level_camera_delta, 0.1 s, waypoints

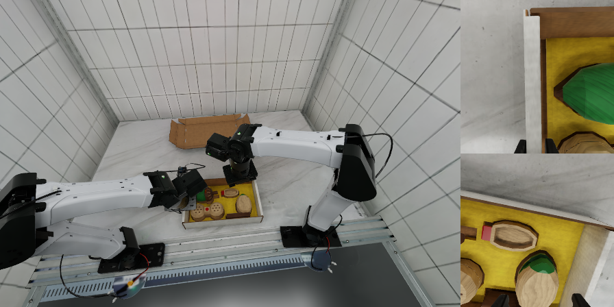R 34 555 354, 3 98 18, 95 -8 29, 46. L -167 621 305, -4 92 39, 100 1 6, 12. Camera 675, 0 75 66, 100 0 0

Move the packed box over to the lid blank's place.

R492504561516459480488 L501499501500500499488
